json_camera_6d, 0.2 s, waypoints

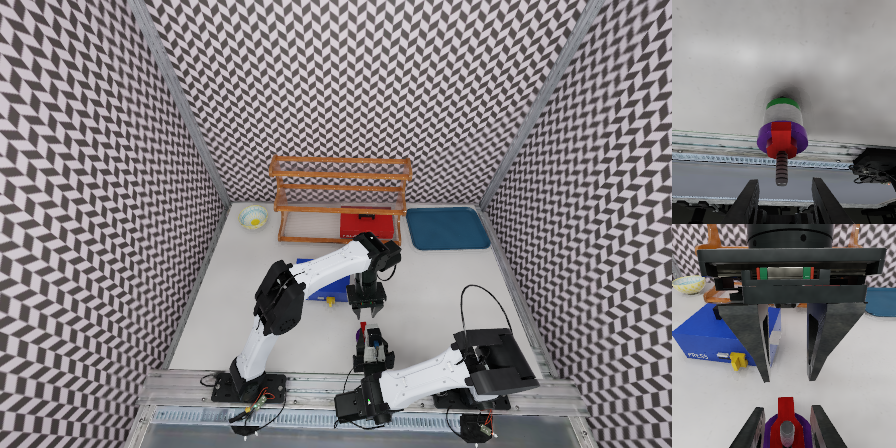R 87 297 756, -8 -58 81, 100 -8 3, 33. L 85 260 795, 4 87 50, 99 -9 7, 38. Camera 908, -1 -64 -77
{"right": {"position": [0.087, 0.297, 0.756], "rotation": [-0.048, -0.812, -0.582, 0.996, -0.084, 0.034], "gripper": 0.033}, "left": {"position": [0.085, 0.260, 0.795], "rotation": [-0.108, -0.491, 0.864, 0.993, -0.091, 0.072], "gripper": 0.038}}

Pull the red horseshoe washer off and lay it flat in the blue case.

{"right": {"position": [0.087, 0.307, 0.768], "rotation": [-0.041, -0.812, -0.582, 0.995, -0.084, 0.047], "gripper": 0.032}, "left": {"position": [0.085, 0.270, 0.804], "rotation": [-0.105, -0.498, 0.861, 0.993, -0.098, 0.064], "gripper": 0.038}}
